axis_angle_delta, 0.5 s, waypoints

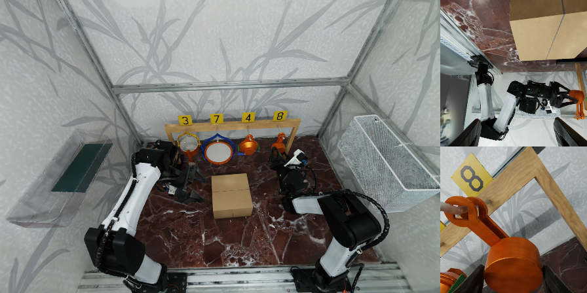R 467 -209 213, 99 0 15, 10 -76 -64, 58. L 260 129 260, -11 -76 -64, 99 -11 -4, 77. Camera -54 50 869, 65 1 -76, -2 -100 -3

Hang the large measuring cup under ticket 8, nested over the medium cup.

right position: 1.4 -0.1 -0.2; rotation: -0.17 -0.59 0.79 0.4; gripper: 1.7
left position: 0.0 0.0 0.0; gripper: 7.8
